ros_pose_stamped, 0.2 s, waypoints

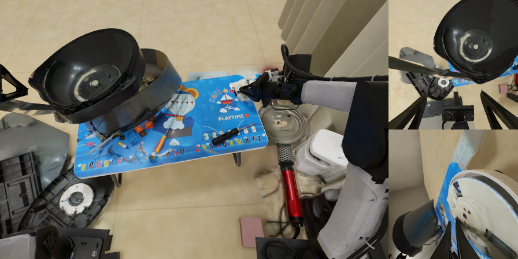R 518 -183 39, 44 71 -55, -34 -43 -83, 6. L 277 354 304, 48 -1 -88, 1 -100 1, 92. Camera 60 -29 587, 47 2 -88, 4 -100 0
right_pose: {position: {x: 0.5180, y: -0.1833, z: 0.0393}, orientation: {x: -0.838, y: 0.269, z: -0.117, w: 0.461}}
right_gripper: {position: 0.0062}
left_pose: {position: {x: 0.2766, y: 0.3536, z: 0.3040}, orientation: {x: 0.969, y: 0.007, z: 0.245, w: 0.005}}
left_gripper: {position: 0.0918}

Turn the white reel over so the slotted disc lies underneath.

right_pose: {position: {x: 0.5184, y: -0.1457, z: 0.0821}, orientation: {x: -0.837, y: 0.242, z: -0.129, w: 0.474}}
left_pose: {position: {x: 0.2767, y: 0.3536, z: 0.3042}, orientation: {x: 0.969, y: 0.007, z: 0.246, w: 0.005}}
